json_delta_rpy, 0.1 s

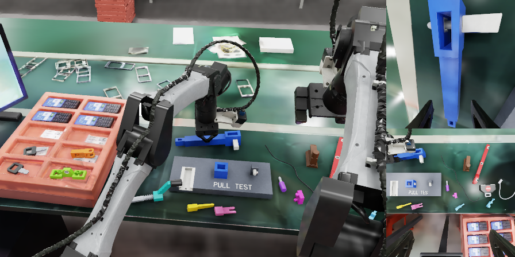R 279 -247 316, 47 1 -88, 1 -100 0, 93. L 518 -6 57, 28 -2 -96, -95 -12 -27, 49. Camera -262 -45 730, 76 8 -64, 10 -99 0

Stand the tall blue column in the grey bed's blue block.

{"left": {"position": {"x": -0.5, "y": -0.9, "z": -4.9}, "rotation": {"roll": 0.2, "pitch": 0.3, "yaw": 0.0}}}
